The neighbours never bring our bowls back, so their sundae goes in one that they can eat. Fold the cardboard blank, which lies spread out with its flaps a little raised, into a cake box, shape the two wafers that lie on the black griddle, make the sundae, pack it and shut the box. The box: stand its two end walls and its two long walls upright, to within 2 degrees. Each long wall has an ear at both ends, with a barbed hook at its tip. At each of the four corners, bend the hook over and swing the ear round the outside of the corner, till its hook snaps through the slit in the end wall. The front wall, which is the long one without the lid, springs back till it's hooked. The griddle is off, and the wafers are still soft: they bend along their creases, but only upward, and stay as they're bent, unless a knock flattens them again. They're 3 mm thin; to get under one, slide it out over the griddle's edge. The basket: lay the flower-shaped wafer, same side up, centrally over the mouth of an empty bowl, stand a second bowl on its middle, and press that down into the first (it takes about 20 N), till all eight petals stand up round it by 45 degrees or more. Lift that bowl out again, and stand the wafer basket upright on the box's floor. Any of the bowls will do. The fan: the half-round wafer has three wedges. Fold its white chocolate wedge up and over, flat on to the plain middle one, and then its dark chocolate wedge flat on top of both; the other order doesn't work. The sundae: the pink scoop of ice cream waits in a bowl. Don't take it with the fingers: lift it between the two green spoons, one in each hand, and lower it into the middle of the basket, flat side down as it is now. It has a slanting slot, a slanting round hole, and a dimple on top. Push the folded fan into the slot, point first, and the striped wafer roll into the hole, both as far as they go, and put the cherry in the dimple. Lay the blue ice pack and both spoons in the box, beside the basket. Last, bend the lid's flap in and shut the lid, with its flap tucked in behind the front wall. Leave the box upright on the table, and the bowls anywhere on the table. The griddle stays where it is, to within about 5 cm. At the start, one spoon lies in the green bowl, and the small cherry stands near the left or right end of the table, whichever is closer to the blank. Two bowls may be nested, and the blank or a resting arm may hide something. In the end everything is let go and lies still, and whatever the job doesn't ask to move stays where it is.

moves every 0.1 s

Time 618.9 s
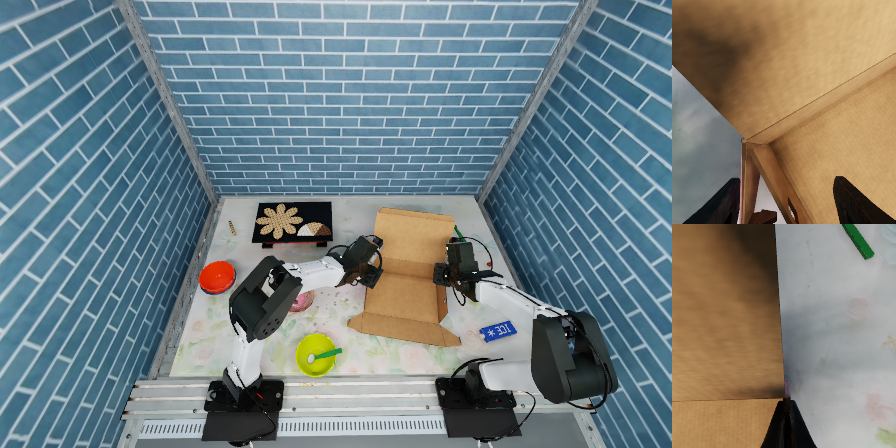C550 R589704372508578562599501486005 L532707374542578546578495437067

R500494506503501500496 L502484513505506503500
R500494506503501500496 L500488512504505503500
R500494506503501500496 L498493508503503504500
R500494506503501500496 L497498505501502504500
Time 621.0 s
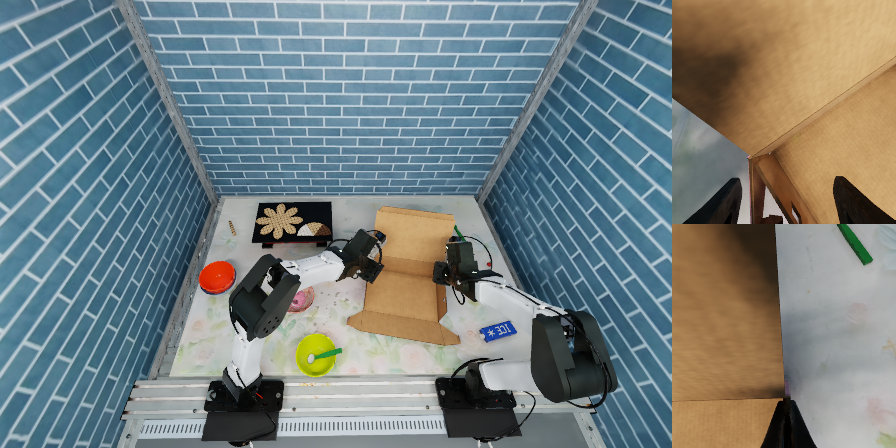C550 R589703373509577563599501485005 L533703377543577546574499432067

R500497502
R500498501
R500498501
R500498501
R500498501
R500498501
R500498501 L502498506500498501500
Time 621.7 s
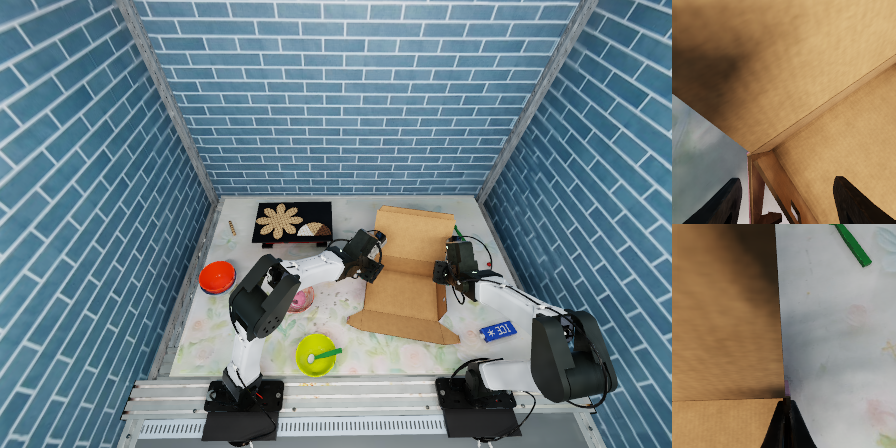C550 R589703373509577564599501485005 L533703377543577547574500433067

L505497509500497501500
L506497510500496501500
L505499504499490501491
L504501498499484500491
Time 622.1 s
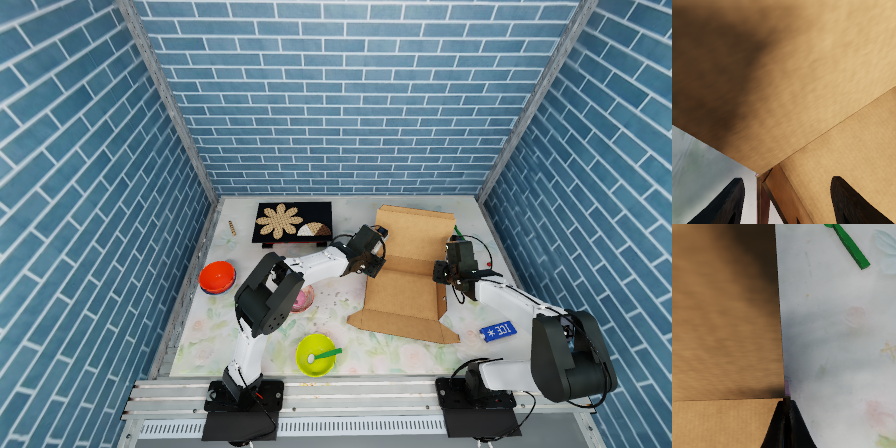C550 R589702373509576564599501485005 L534702382539577550577501437061

L500502498499479500482
L499502498499476499487
L496501500499474499483
L493500502499473499489
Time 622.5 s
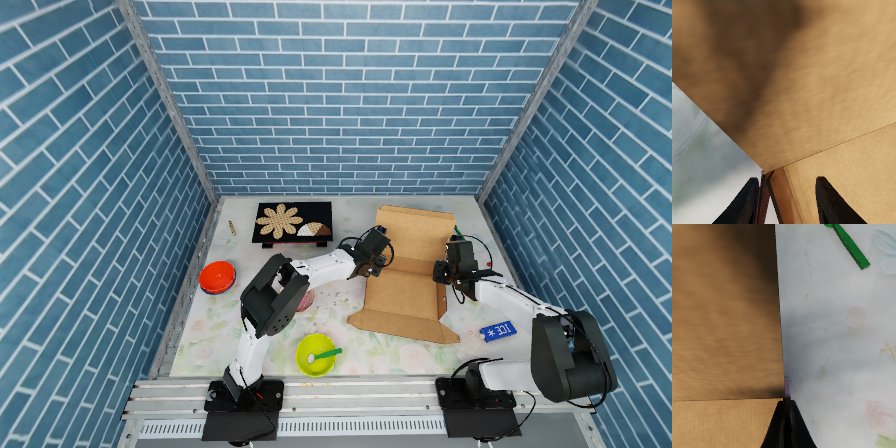C550 R589702373509576564599501485005 L534702382527577557589502455039

L493500499499473499485
L494501496499473498490
L496502495499478498487
L497503495498482498491
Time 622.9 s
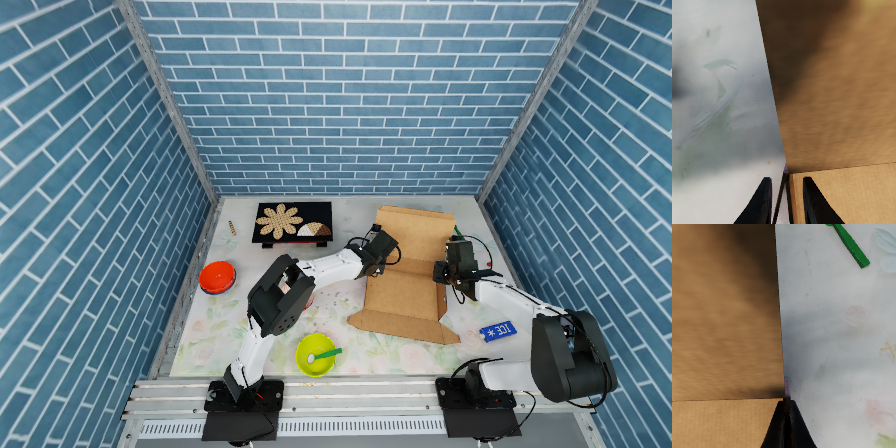C550 R589702373509577563599501485005 L532702384515577562597502475023

L499503494498489498477
L502502494499494498481
L501503494499496500494
L500504494
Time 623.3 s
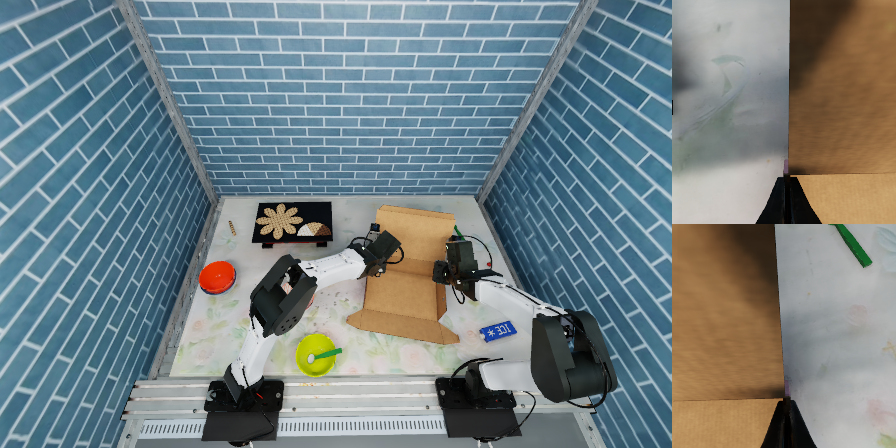C550 R588702373509577563599501485005 L532701384511577563599500484005

L500504494
L500504494
L500504494
L500504494
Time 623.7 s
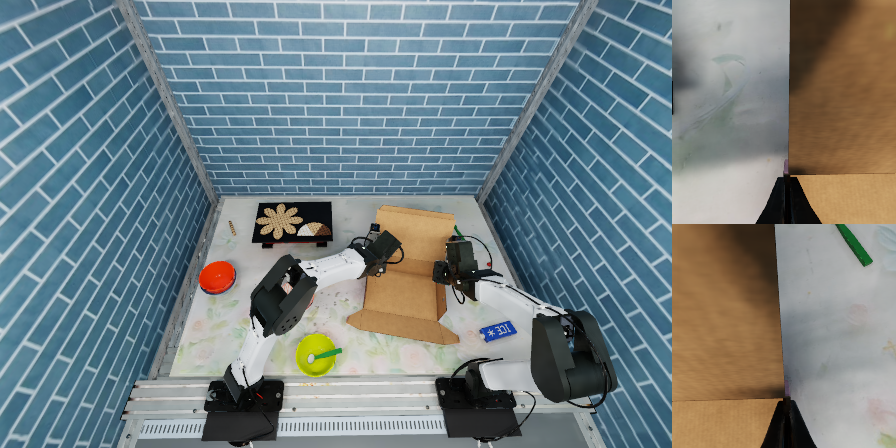C550 R588703373509577563599501485005 L532701384510577563599500484005

L500504495
L500504496
L500503497
R500498501 L500502498
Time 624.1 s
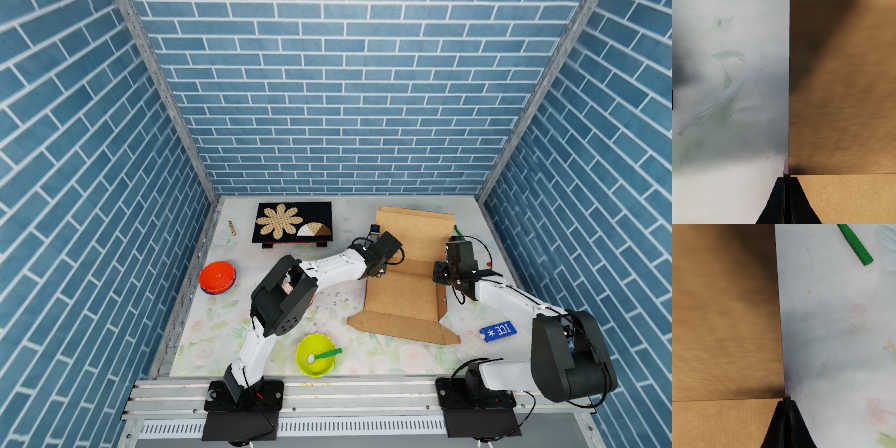C550 R588703373509577563599501485005 L532702383510578562599500485005

R500498501 L500502498
R501498501 L500502498
R501498501 L500502498
R501499501 L500502498
R500498501 L500502498
R500498501 L500502499
R501498501 L500502499
R501498501
R501498501
R500498501
R500498501
R500498501
R500498501
R500498501
R500498501
R500498501
R500498501
R500498501
R500499501
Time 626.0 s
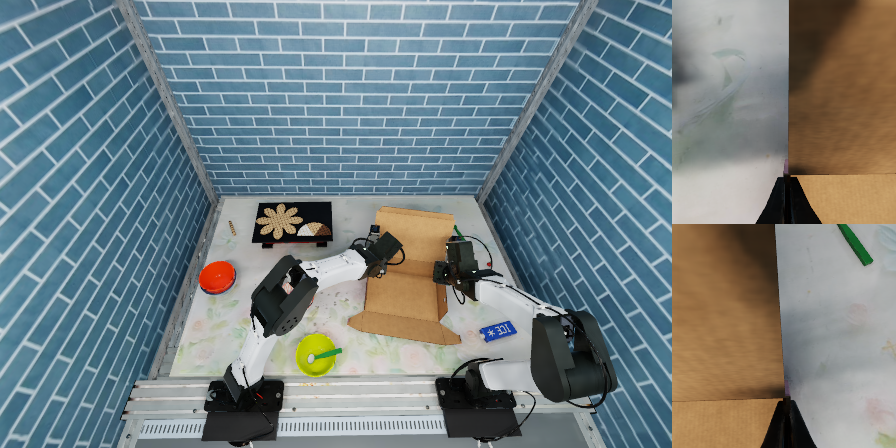C550 R589703373509577563599500486005 L532702383509578562599500485005

L499498499500501500521
L498496499501501500522
L499493500501501500540
R500502498 L498488504502501498526
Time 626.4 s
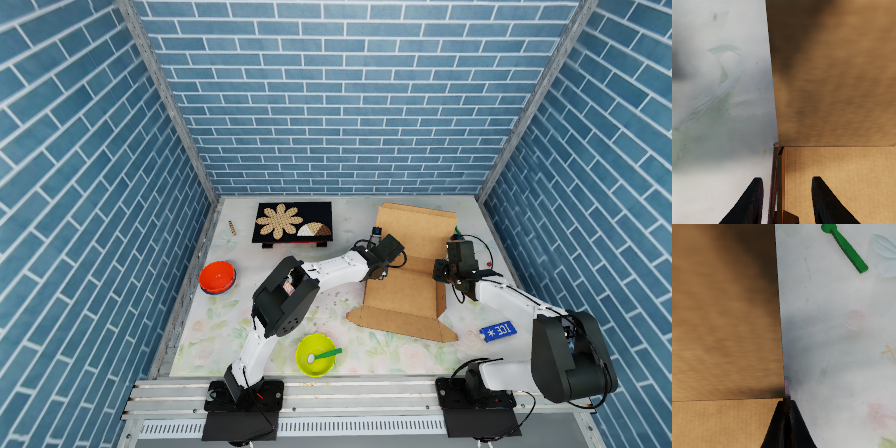C550 R589701374509575565599502483005 L533703381509578562599501484036

R500504496497498499496 L496487506502500498514
R500505496497498499496 L497487507502500497500
R500505495497498499496 L497473505502499496500
R500505495497498499496 L497459503503499496500
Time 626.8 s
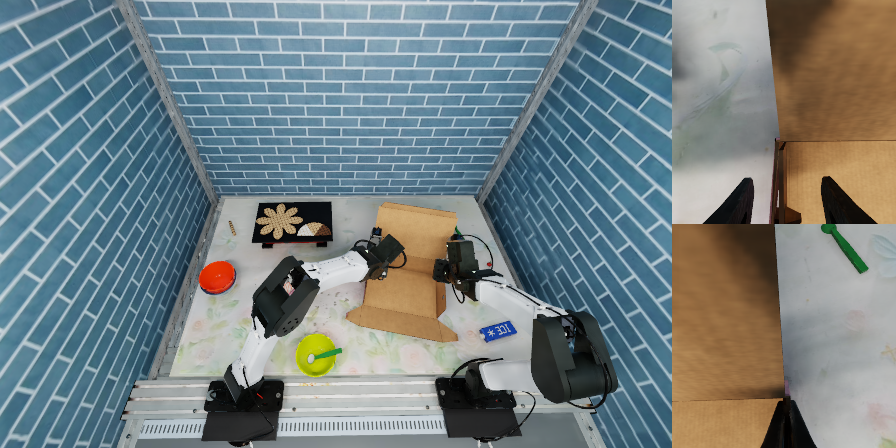C550 R589701374509575565599503483005 L532703381508579561599503483050

R500505496497498499496 L497445498503499495500
R500505495497498499496 L497432494504499494500
R500505495497498499496 L494440494503505493500
R500505495497498499496 L491452498503511493500
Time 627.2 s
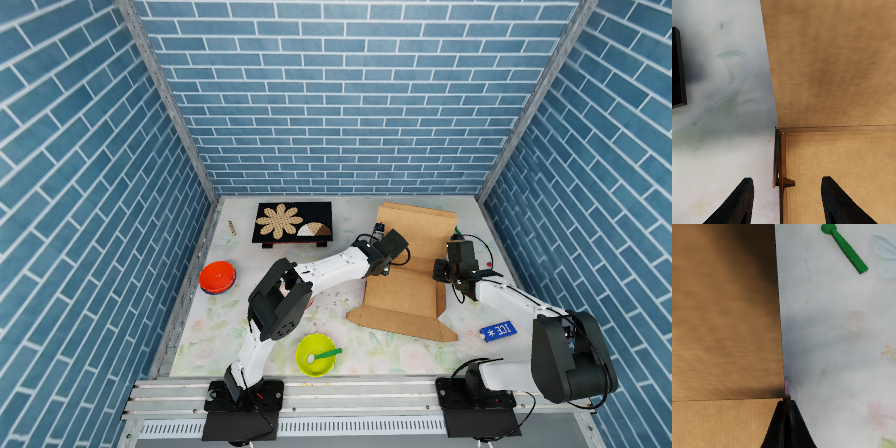C550 R589701374509575566599503483005 L532694378509579560598504480050

R500505495497498499496 L491465500503518494508
R500505495497498499496 L494476500502523495508
R500505496497498499496 L499477503502525494508
R500505496497498499496 L504472504504527492500
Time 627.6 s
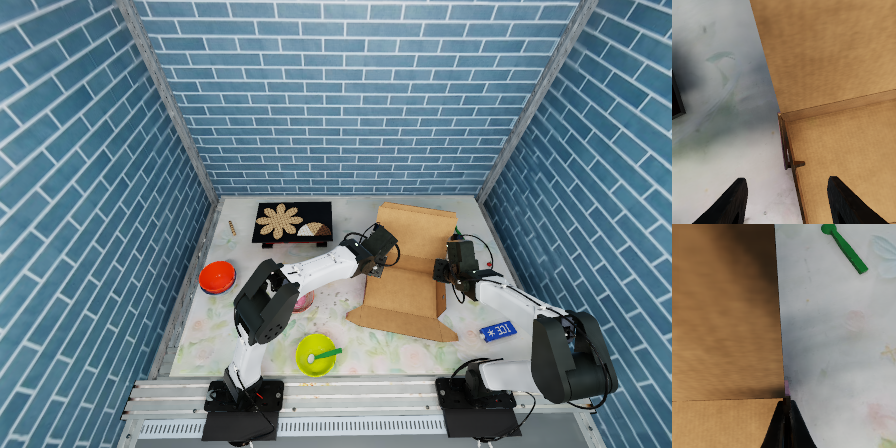C550 R589701374509575566599502484005 L529694375518582554592505462060

R500505496497498499496 L507467503505528490506
R500505496497498499496 L507466503506528490500
R500505496497499500496 L507473504505525490505
R500505496497499500496 L507480505505520491500
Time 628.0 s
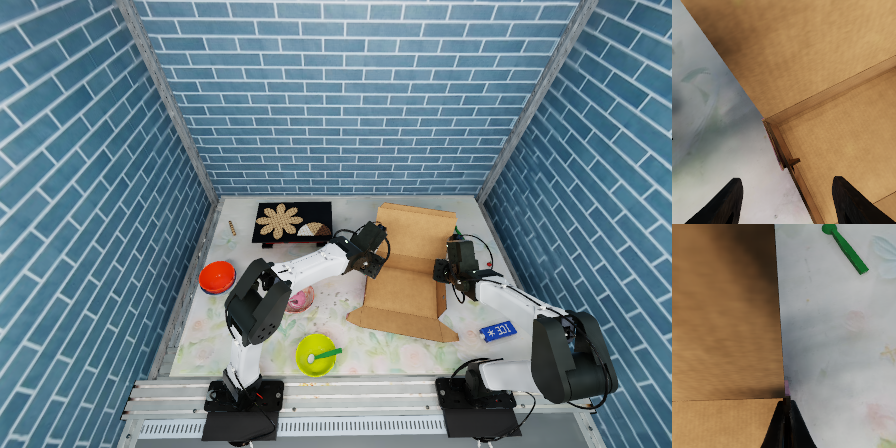C550 R589701374509575565599502484005 L530693375531583547581504441066

R500505496497499500496 L506484505504515491500
R500505496 L507484506505510491500
R500505496 L508484508505506491500
R500505496 L507485509505504491500
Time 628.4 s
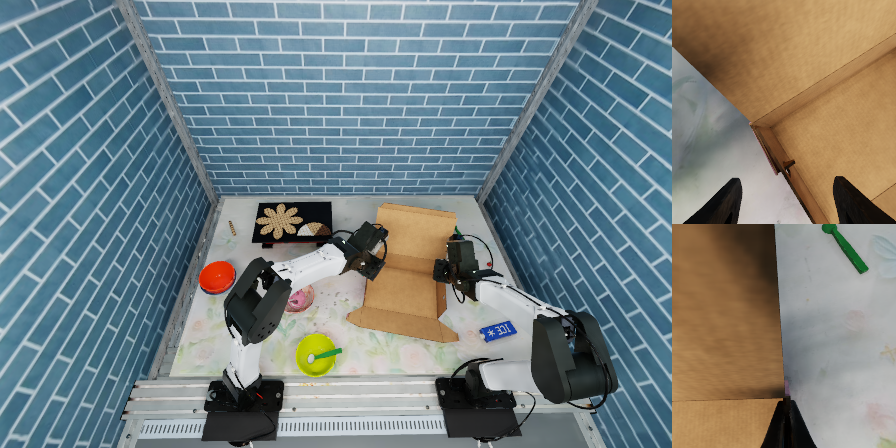C550 R589701374509575565599502484005 L531695374536582545575503434067

R500504496 L506488510505502492500
R500505496 L506492510504502492500
R499504497 L506494510503501493500
R499504498 L505494509503501493500
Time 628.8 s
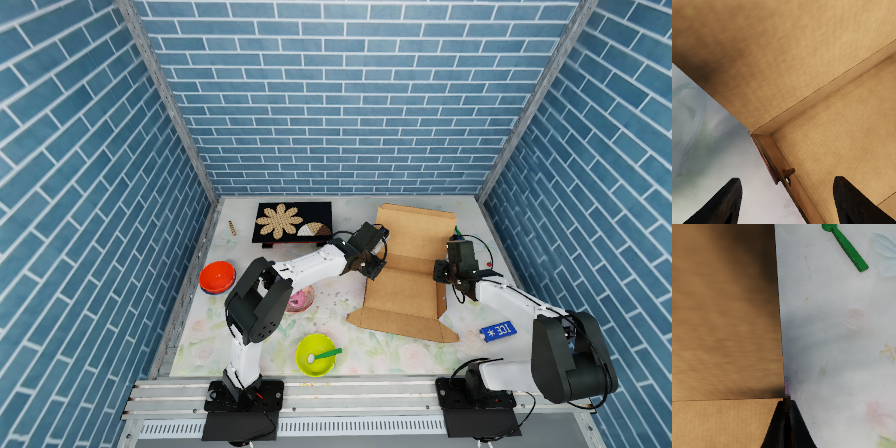C550 R589701374509576565599502484005 L532695375537581546575503434067

R499503498 L504492508503501493500
R499503498 L503489507503501493500
R499503498 L503487507503501493500
R500503498 L503487507503501493500
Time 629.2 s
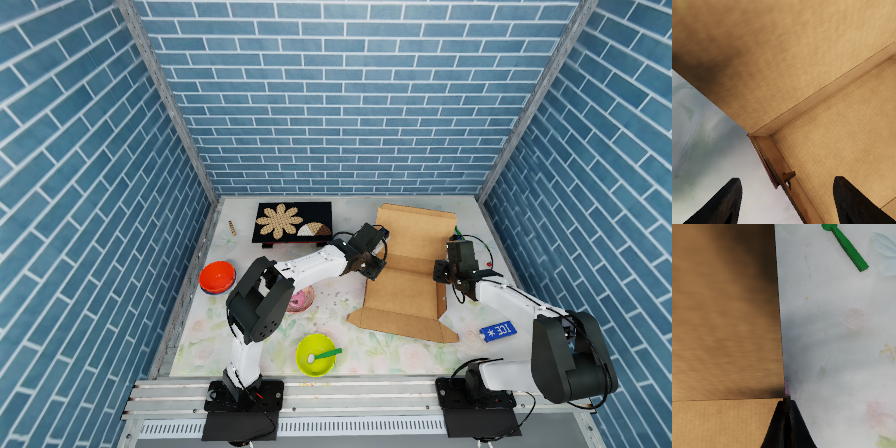C550 R589702374509576564599502484005 L532696375537581546575503434067

R499503498 L502488507503501494500
R499503498 L502488506502501494500
R499503499 L502488506502501494500
R499503499 L502488506502501494500
R499502499 L502488506502501494500
R499502499 L502488506502501494500
R499502499 L502488506503501494500
R499502499 L501489506503500495500
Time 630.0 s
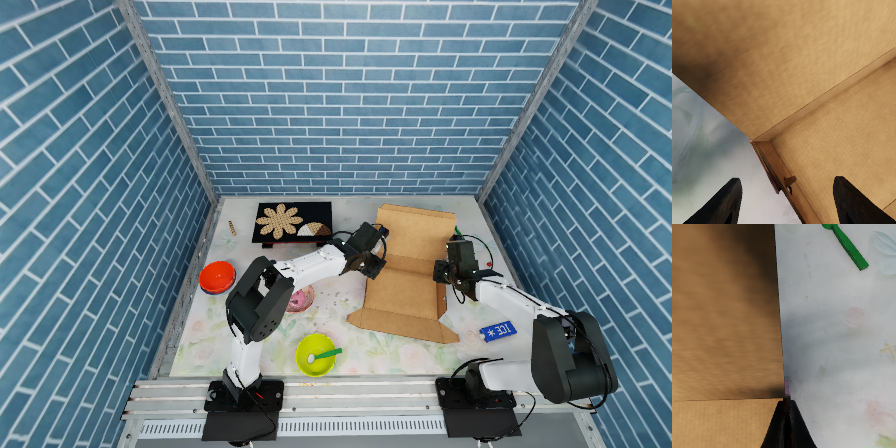C550 R589702373509576564599501484005 L533696376540580546574501433067

R499502499 L501490503502500496500
R499502499 L501489502502500497500
L500490502502500497500
L500490502502500498500
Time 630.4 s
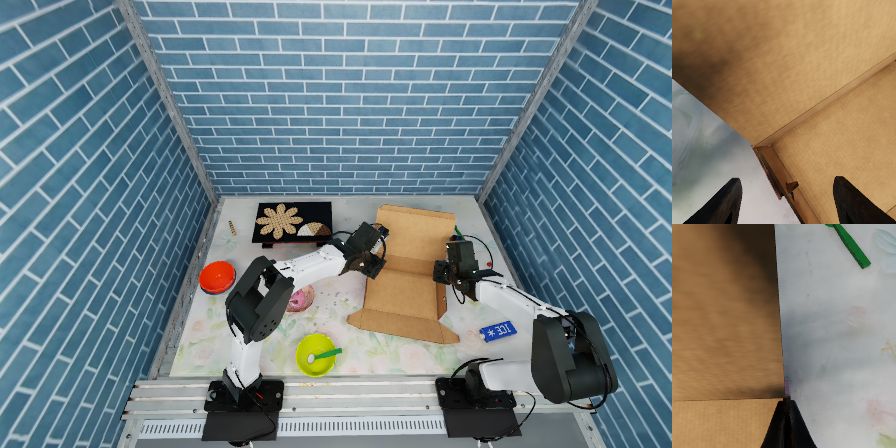C550 R589702373509577564599502485005 L533696376540579546574501433067

L500490502
L500490501
L500490501
L500490501
L500490502
L500490502
L500491502
L500491501
L500491501
L500491502
L500491502
L500490501
L500491501
L500491501
L500491502
L500491502
L500491502
L500490501
L500491501
L500491501
L500491501
L500491501
L500491501
L499491501
L499492501
L499494501
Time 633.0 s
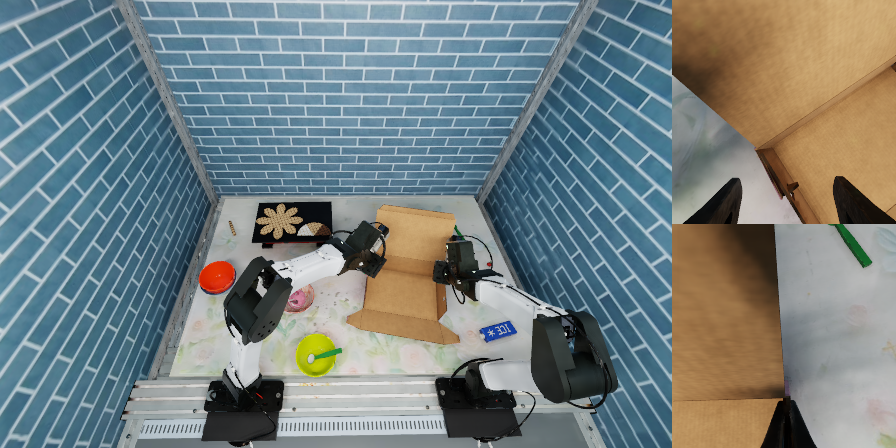C550 R588702373508577564599502485005 L533694377541578547574501433067

L499498500
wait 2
L500507500499501500500
L500513500
L501518500498501501500
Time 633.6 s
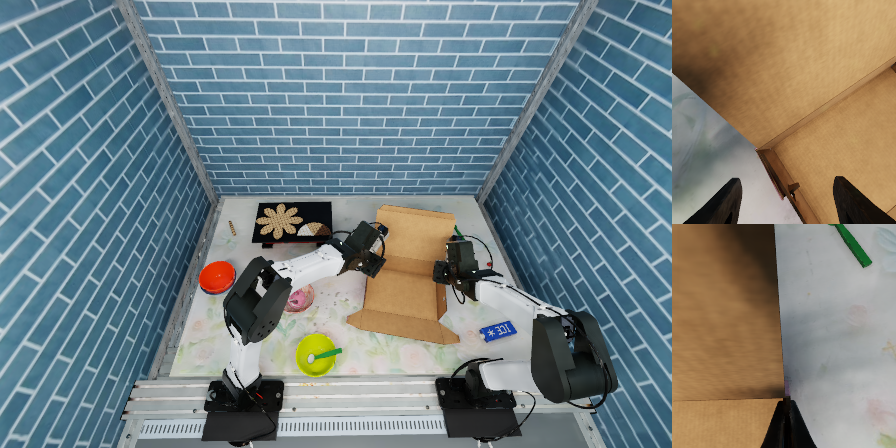C550 R588702373508577564599502485005 L533694377542578547574501433067

L501518500
L502518501
L501522501
L500525500497500502500
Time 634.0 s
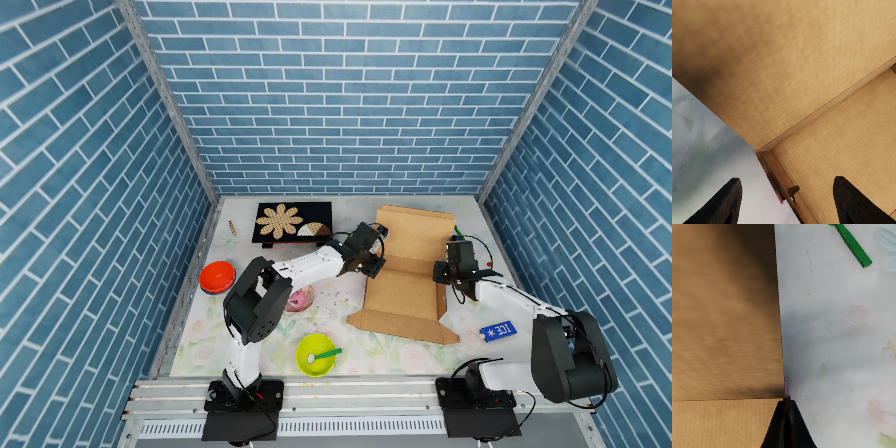C550 R588702373508577564599502485005 L533695377543577547574500432067

L500527500497500502500
L500527500497500502500
L501526501
L501525502499500501500
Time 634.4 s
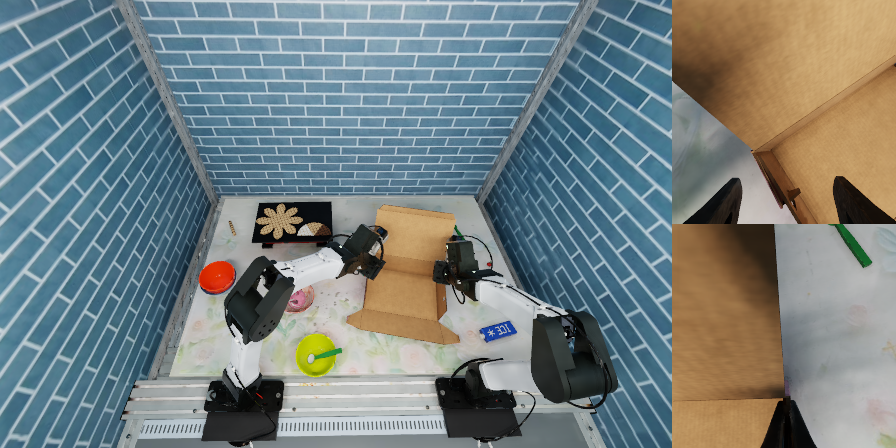C550 R588702373508577564599502485005 L533697377543576548574500432067

L501523502
L501521501
L501518501
L501517501498500502500
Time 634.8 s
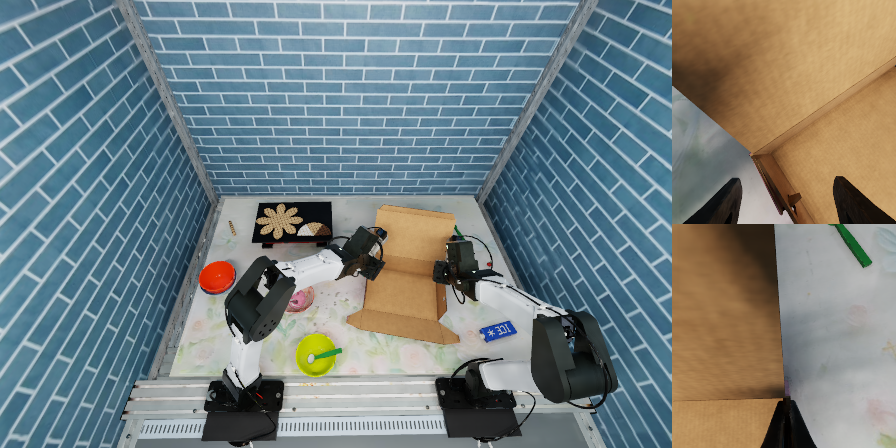C550 R588702373508577564599502485005 L533698377544575549574500432067

L500518500497500503500
L500519500497500503500
L500519500497500503500
L500519500497500503500
L500519500497500503500
L500519500497500503500
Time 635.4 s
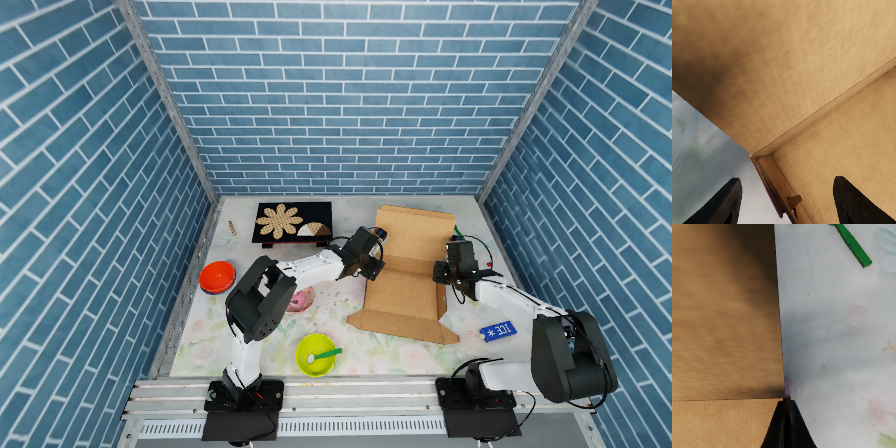C550 R588702373508577564599502485005 L533700377544576548574500432067

L499516500497500503500
L500508500
hold
L501497501
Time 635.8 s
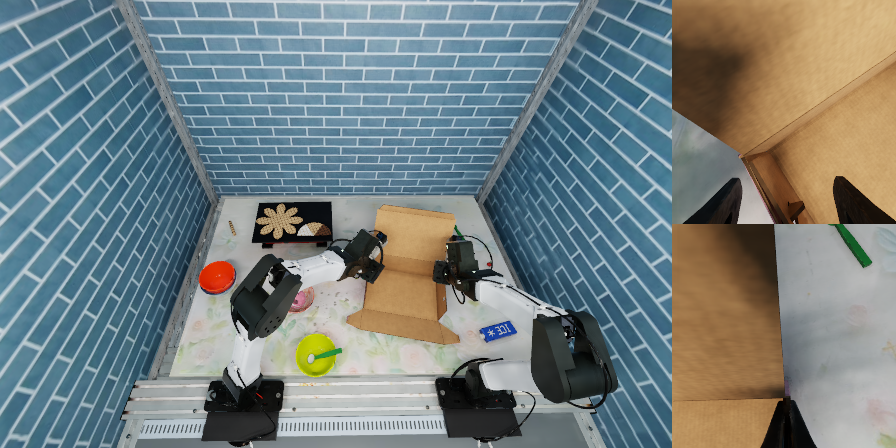C550 R588702373508577564599502485005 L533703377542578546574500432067

L501497501
L501497501
L500497501
L501497501
L500497501
L501497501
L500497501
L500497501
L501497501
L501497501
L500497501
L503491509501498499500
L506486516502495499500
L508486514502489499491
L507492507500483500491
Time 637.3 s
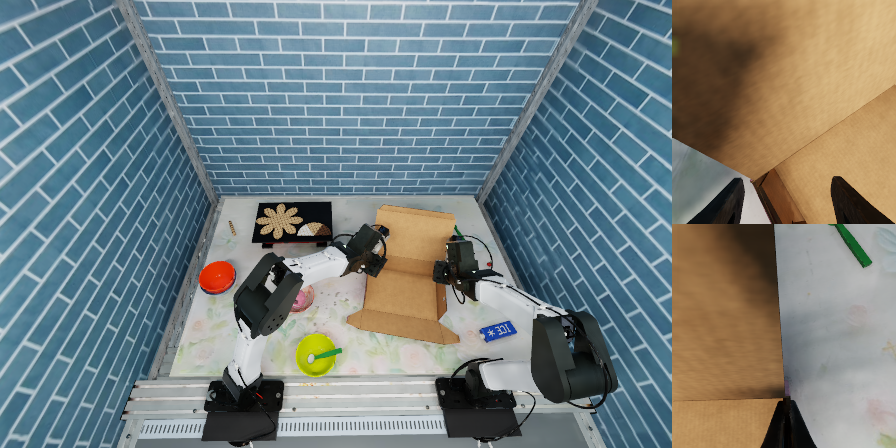C550 R588702373508577564599502485005 L535699382542576550577500436061

L500499500498478501482
L497503499498475501487
L494503499498474501483
L491501502499472500489
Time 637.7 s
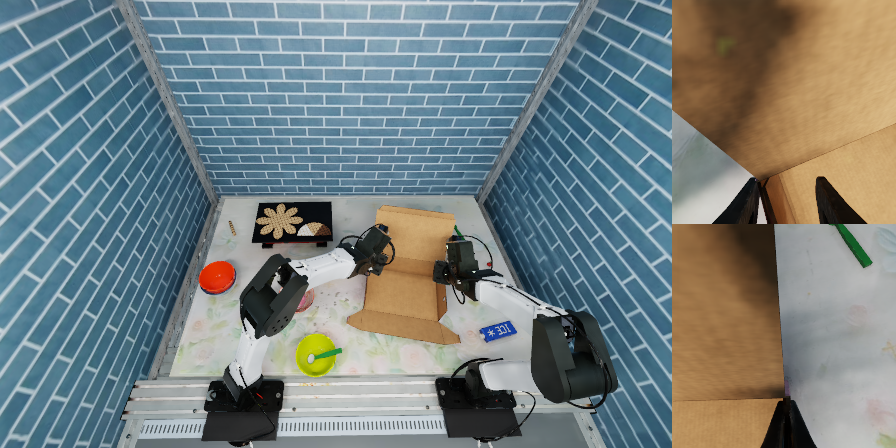C550 R588702373508577563599501485005 L535700382530576557588500453039

L491499501499472500485
L491499499499472500490
L491503498499477501487
L491505496498482501491
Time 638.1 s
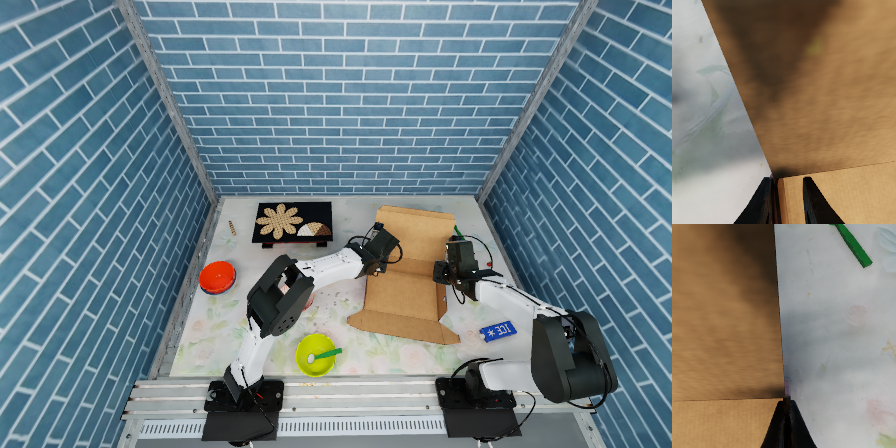C550 R588702373509577563599501485005 L534700384518576562596499473023

L491508495498487502495
L494506495498491502481
L496503496499494502482
L499500497500496501495
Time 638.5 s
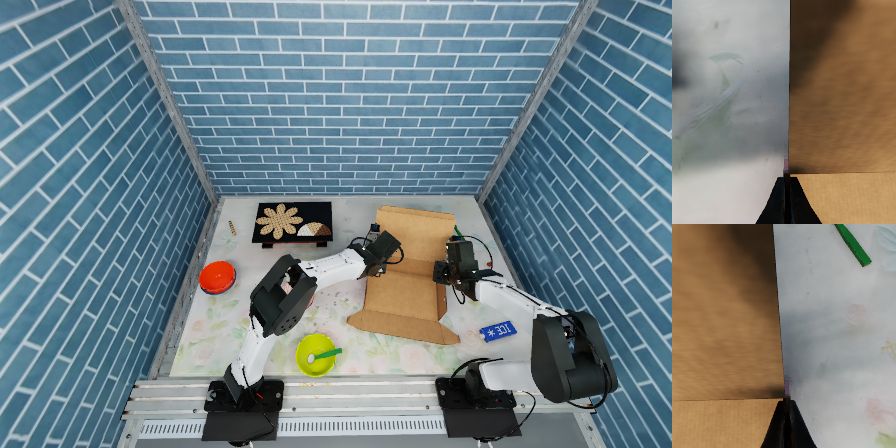C550 R589702373509577563599501485005 L532702384511577562599499483005

L500500495
L500500496
L500500496
L500500496
L500500496
L500500496
L500500496
L500500496
